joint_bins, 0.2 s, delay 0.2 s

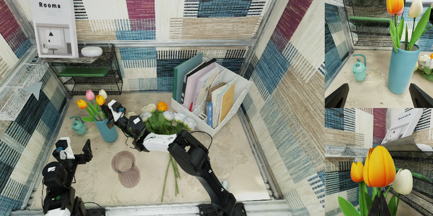R joints 52 130 89 61 -2 0, 390 209 289, 55 77 33, 81 -58 0, 4. L joints 11 20 7 8 11 1, 265 324 197, 100 1 -10, 1 -100 0, 92. Camera -109 -34 886, 63 -3 -78, -4 -100 0

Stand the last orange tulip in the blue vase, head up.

128 128 127 127 128 129 0 128 128 128 128 128 128 255
